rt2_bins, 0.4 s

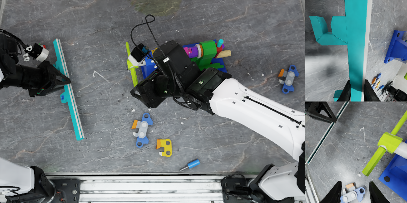R 269 32 138, 22 65 -73, 72 -61 -33, 44. L 313 263 72, 19 -59 -79, 27 -74 62, 20. Camera 3 6 815, 32 -1 -95, -1 -100 1

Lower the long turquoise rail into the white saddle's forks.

0 111 150 115 140 140 94 136 122 95 128 101 123 140 255
